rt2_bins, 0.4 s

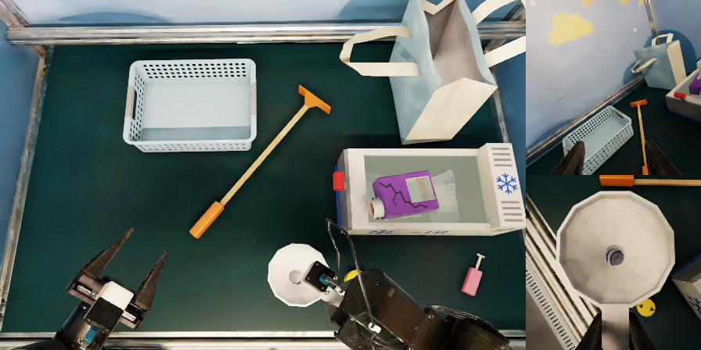R 134 -112 212, 23 40 -88, 83 -56 -4, 22. L 206 172 320, 85 -53 2, -49 -79 -36, 54. Camera 150 -1 853, 29 1 -96, 0 -100 -1

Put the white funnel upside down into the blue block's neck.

0 128 128 128 127 129 128 255 128 128 128 128 128 128 104
